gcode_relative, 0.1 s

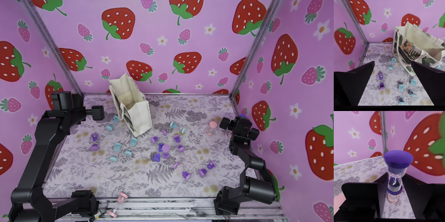R 391 -455 144, 83 -41 -36, -45 -89 -1, 25. L 353 311 310, 80 2 -60, 2 -100 0, 86. Camera -116 -43 872, 63 -1 -78, -1 -100 0

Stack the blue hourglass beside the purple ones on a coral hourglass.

T1 G91 G1 X0.2 Y0.0 Z-0.5 A0.0 B0.0 C0.0 S0.0
